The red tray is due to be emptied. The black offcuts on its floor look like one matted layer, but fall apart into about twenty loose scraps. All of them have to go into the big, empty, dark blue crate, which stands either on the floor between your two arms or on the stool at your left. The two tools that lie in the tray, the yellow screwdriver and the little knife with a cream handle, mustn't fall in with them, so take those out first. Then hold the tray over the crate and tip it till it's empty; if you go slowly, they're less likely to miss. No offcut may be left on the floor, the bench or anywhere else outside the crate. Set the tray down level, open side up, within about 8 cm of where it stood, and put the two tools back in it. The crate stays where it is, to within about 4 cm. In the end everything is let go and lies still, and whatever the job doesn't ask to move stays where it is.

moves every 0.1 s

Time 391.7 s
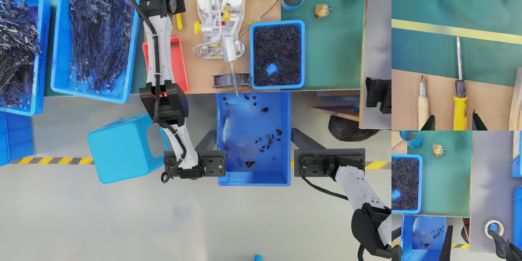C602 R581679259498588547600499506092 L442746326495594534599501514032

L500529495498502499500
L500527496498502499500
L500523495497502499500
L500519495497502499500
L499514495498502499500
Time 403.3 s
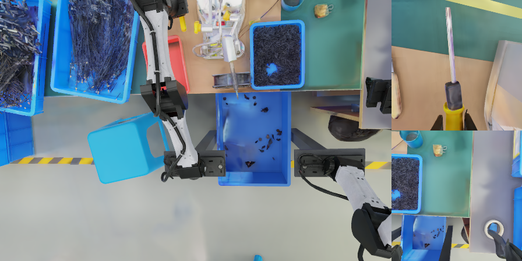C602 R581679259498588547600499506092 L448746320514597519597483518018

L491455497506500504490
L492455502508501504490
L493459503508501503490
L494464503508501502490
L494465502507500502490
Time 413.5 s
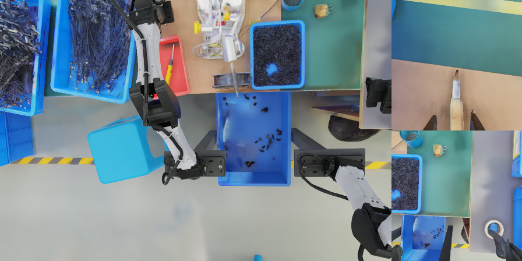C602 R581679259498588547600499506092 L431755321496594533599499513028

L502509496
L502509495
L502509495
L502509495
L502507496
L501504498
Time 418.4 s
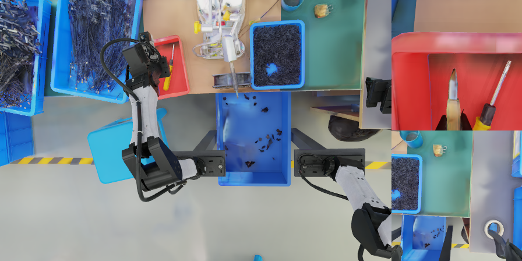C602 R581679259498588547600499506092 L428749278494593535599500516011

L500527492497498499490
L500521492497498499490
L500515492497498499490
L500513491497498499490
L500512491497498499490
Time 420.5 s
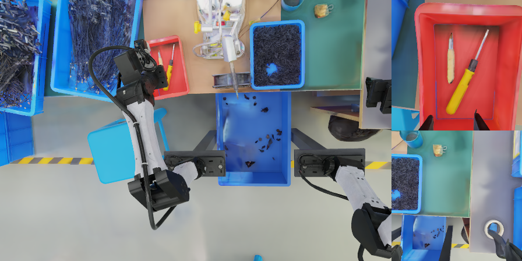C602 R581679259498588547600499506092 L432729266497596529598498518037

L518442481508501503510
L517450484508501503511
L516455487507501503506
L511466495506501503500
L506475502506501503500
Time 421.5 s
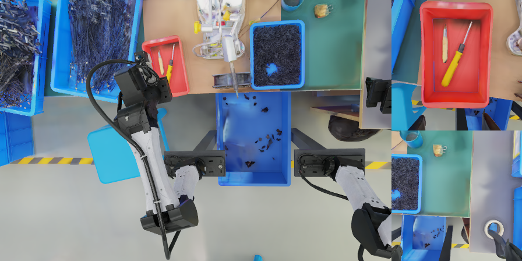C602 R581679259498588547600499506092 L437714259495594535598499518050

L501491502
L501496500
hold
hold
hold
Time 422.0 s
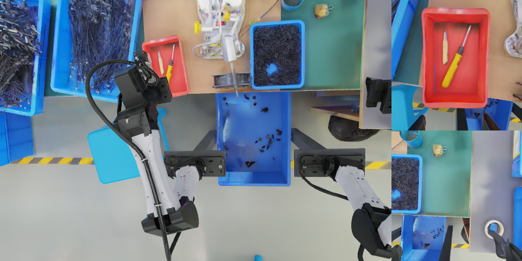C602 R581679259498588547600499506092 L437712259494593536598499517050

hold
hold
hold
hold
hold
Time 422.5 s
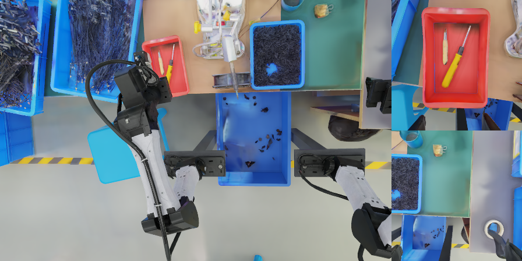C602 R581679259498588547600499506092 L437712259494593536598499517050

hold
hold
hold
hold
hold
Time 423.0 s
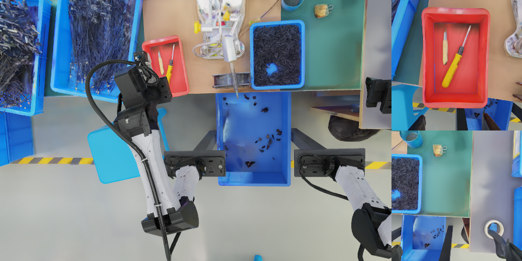C602 R581679259498588547600499506092 L437712259494593536598499517050

done
